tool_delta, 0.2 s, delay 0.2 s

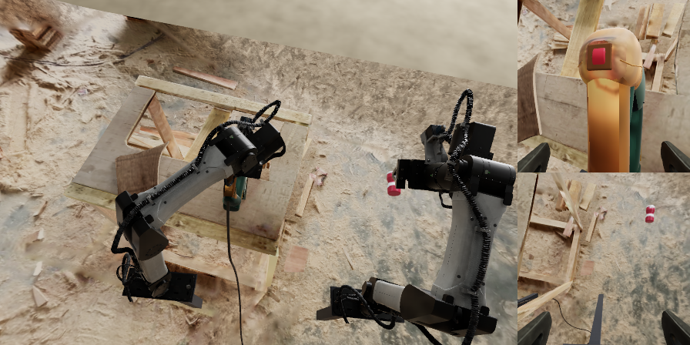R 396 657 343, 3 88 47, 100 1 -7, 94. L -63 722 421, -21 84 51, 96 28 -7, 94. Camera 1655, 1 88 47, 100 -1 0

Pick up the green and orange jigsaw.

L498503506498498501500
